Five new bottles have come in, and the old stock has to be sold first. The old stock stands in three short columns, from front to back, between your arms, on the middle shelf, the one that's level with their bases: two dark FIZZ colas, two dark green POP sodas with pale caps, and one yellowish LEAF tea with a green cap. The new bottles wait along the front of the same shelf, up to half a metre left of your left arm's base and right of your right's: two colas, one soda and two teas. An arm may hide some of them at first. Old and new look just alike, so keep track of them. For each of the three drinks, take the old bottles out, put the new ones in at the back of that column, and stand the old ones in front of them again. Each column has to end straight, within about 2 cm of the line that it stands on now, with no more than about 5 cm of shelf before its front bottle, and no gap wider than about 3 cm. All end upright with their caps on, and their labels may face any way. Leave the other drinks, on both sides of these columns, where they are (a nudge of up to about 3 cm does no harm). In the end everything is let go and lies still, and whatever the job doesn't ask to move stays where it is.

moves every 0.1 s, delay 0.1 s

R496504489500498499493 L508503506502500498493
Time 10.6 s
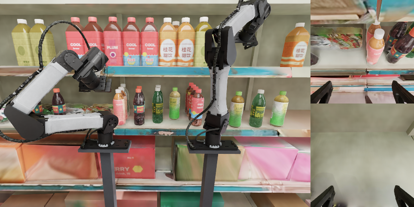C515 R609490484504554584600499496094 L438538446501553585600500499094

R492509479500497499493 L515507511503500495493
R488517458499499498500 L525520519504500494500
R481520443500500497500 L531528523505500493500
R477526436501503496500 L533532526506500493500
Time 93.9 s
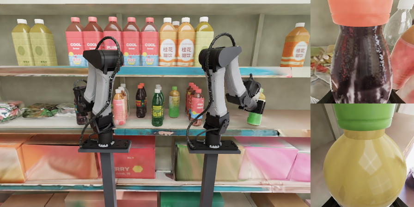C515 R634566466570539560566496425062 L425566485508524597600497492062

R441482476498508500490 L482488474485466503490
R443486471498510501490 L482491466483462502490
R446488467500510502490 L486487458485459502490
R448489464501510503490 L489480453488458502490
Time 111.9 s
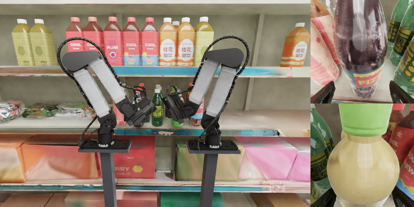C515 R535572473513521597599497487086 L478575466497526597600503503086

R509522471490493497500 L493510483496506502500
R510520473491493496500 L495505491497503501500
R511518475492494496500 L496503496
R507514479494493496500 L496502498
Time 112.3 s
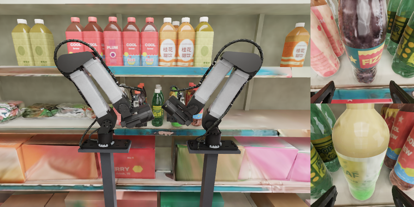C515 R535576464504528596600499496086 L477577462501528596600503498086

R502509483496493497500 L498501499
R501505489498495497500
R502504494498497497500
R503503497499499496500
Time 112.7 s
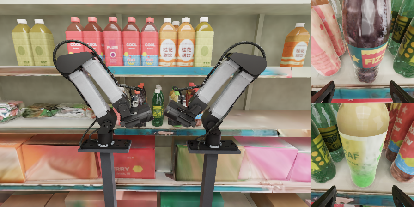C515 R535577461499531595600499501086 L477577462501529596600503498086

R502502498499499497500
R501503498499499497500
R500502498499499497500
R499502498
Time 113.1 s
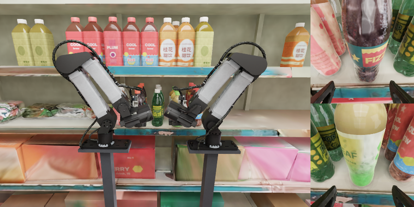C515 R536578460500531595600498501086 L476578461501530595600504498086

hold
hold
R498498500
R497498500
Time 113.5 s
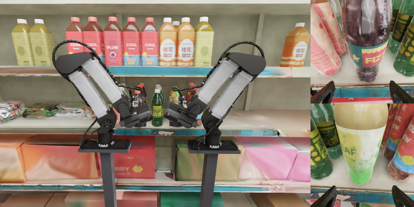C515 R536578460500532595600495502086 L476578461501530595600504498086

R498498500
R498499500
hold
hold
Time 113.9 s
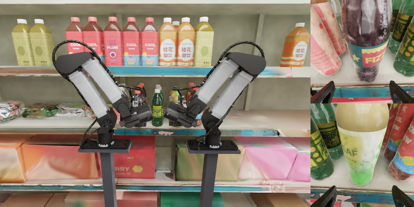C515 R536578460500531595600496502086 L476578461501530595600504498086

hold
hold
hold
hold
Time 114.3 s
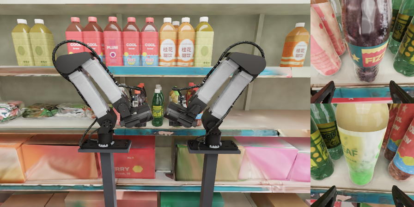C515 R536578460500531595600496502086 L476578461501530595600504498086

hold
hold
hold
hold
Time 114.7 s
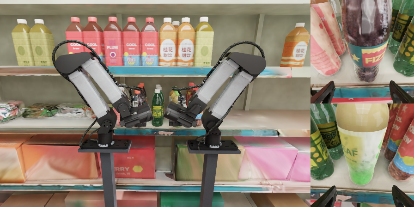C515 R535578460500532595600496502086 L476578461501530595600504498086

hold
hold
hold
hold
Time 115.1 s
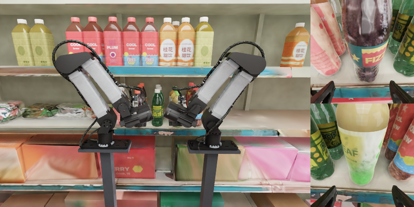C515 R535578460499532595600496502086 L476578461501530595600504498086

done
